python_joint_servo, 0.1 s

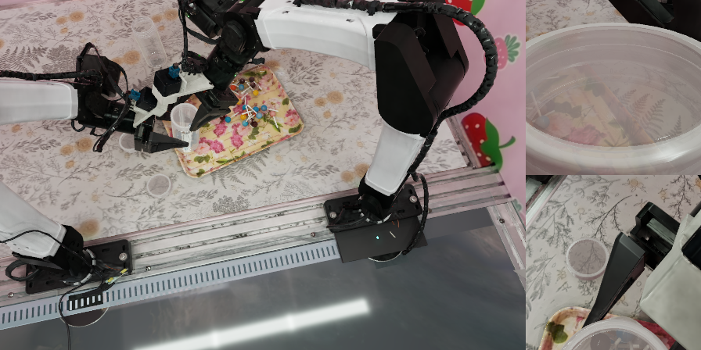R joints 42 99 77 -46 -43 -69, 210 37 163, -26 69 -68, 89 44 11, 56. L joints -21 100 46 -21 70 77, 215 56 96, -25 -91 -32, -96 28 -4, 54. Camera -146 -33 710, 35 -8 -93, -20 -98 1
right.servo_j([0.732, 1.735, 1.345, -0.807, -0.756, -1.198])
right.gripper.move(0.056)
left.servo_j([-0.358, 1.748, 0.800, -0.373, 1.228, 1.336])
left.gripper.move(0.054)

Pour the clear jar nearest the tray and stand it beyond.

right.servo_j([0.726, 1.847, 1.510, -1.052, -0.818, -1.454])
right.gripper.move(0.040)
left.servo_j([-0.355, 1.825, 0.900, -0.635, 1.286, 1.553])
left.gripper.move(0.040)
